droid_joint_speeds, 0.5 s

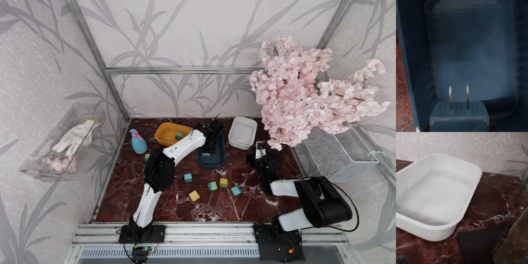R joints 12 86 19 50 17 -7, 378 -278 118, 95 -11 -28, -6 -98 20, 93. L joints -41 125 114 -63 -9 -33, 385 4 118, 29 -5 -95, -12 -99 1, 41. Camera -113 56 879, 64 0 -77, 0 -100 0

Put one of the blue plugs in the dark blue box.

[0.00, 0.00, 0.00, 0.00, 0.00, 0.00, 0.00, -0.01, 0.18, -0.25, 0.44, 0.00, 0.03, 0.70]
